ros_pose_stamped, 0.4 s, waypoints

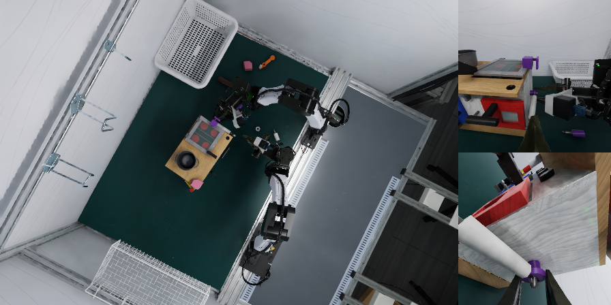R 427 -104 111, 32 94 -12, 49 -5 87, 27. L 279 -93 179, 100 -1 0, -1 -100 -2, 0. Camera 286 43 1378, 2 -4 -100, -89 -46 0
right_pose: {position: {x: 0.4270, y: -0.1042, z: 0.1107}, orientation: {x: -0.303, y: -0.685, z: -0.660, w: 0.057}}
right_gripper: {position: 0.0274}
left_pose: {position: {x: 0.2788, y: -0.0929, z: 0.1791}, orientation: {x: -0.708, y: 0.010, z: -0.706, w: 0.001}}
left_gripper: {position: 0.0000}

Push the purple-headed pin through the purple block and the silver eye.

right_pose: {position: {x: 0.4252, y: -0.1051, z: 0.1047}, orientation: {x: -0.395, y: -0.659, z: -0.622, w: 0.153}}
right_gripper: {position: 0.0000}
left_pose: {position: {x: 0.2796, y: -0.0931, z: 0.1782}, orientation: {x: -0.707, y: 0.006, z: -0.707, w: 0.000}}
